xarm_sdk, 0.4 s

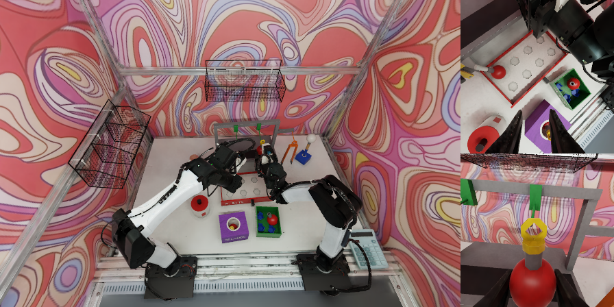R 449 -91 203, 99 12 3, 12 -99 6, 50. L 256 42 235, 33 -43 -84, -63 -76 15, 34. Camera -140 69 891, 64 -1 -77, -2 -100 -1
right.set_servo_cartesian([449.0, -90.7, 202.7, 64.4, -86.2, 122.6])
right.set_gripper_position(441)
left.set_servo_cartesian([256.1, 42.1, 234.6, 170.0, -31.5, -34.3])
left.set_gripper_position(306)

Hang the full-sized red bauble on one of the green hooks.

right.set_servo_cartesian([448.0, -86.4, 208.0, 46.1, -85.9, 142.1])
right.set_gripper_position(424)
left.set_servo_cartesian([256.2, 42.0, 234.7, 170.0, -31.5, -34.3])
left.set_gripper_position(316)
